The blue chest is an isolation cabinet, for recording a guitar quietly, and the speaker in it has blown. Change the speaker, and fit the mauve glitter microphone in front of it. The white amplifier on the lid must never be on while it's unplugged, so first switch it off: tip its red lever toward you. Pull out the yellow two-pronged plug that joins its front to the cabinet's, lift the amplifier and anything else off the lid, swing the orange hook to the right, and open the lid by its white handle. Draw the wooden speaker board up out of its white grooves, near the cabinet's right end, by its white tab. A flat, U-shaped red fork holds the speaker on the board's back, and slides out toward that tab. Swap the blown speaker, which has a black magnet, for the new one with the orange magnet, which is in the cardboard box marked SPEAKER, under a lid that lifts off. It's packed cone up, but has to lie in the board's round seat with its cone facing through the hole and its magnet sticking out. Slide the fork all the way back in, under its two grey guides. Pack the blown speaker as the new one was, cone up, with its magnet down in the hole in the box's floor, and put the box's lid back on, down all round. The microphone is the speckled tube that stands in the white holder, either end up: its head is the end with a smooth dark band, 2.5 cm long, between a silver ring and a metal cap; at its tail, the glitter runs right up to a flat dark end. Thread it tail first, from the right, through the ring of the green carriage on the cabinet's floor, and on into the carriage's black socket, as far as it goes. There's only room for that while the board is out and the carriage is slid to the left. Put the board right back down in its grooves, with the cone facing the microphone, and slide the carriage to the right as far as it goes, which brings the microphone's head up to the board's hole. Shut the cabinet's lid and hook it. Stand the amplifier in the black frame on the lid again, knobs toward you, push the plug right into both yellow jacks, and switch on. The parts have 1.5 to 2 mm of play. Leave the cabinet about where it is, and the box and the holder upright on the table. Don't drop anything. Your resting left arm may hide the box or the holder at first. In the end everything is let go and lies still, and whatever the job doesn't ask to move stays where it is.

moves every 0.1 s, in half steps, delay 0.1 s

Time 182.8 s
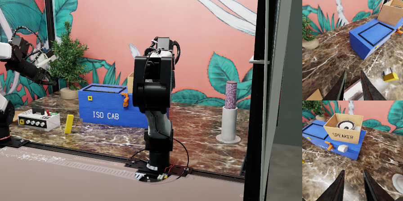C515 R508581573495558581600500507041 L408585617570558541550500413035

L642434468493554509495
L643432470495548510495
L641432472495544510500
L641438472495538510500
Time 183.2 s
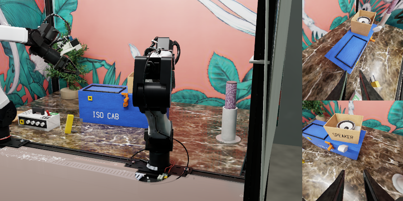C515 R508581573495558581600500507041 L432574613578560518522501403029

L639442473494534513500
L639464473494530513500
L641486472495528515500
L641524472496524517500
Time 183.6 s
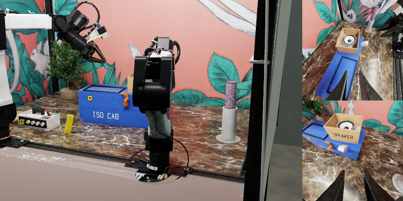C515 R508581573495558581600500507041 L463563609578562498497501400028

L646546473497520516500
L625560479499514513500
L601562485498506511500
L554538497500500506500
